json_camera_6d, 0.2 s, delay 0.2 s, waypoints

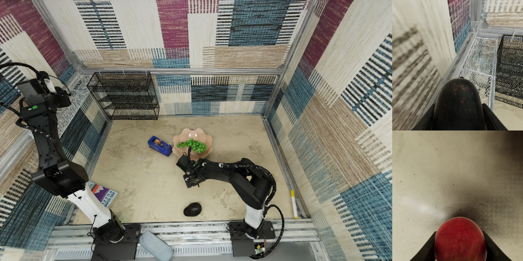R -15 272 899, -10 45 89, 90 -33 26, 51. L -627 -158 756, -38 -41 83, 93 -20 32, 52. Camera 895, -1 -64 -77
{"right": {"position": [-0.015, 0.272, 0.899], "rotation": [-0.415, -0.830, 0.372, 0.905, -0.334, 0.264], "gripper": 0.051}, "left": {"position": [-0.627, -0.158, 0.756], "rotation": [-0.034, -0.891, -0.452, 0.926, -0.198, 0.322], "gripper": 0.052}}

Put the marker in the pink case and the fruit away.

{"right": {"position": [-0.011, 0.274, 0.899], "rotation": [-0.415, -0.828, 0.377, 0.906, -0.337, 0.258], "gripper": 0.044}, "left": {"position": [-0.632, -0.152, 0.762], "rotation": [-0.033, -0.903, -0.428, 0.921, -0.194, 0.339], "gripper": 0.074}}
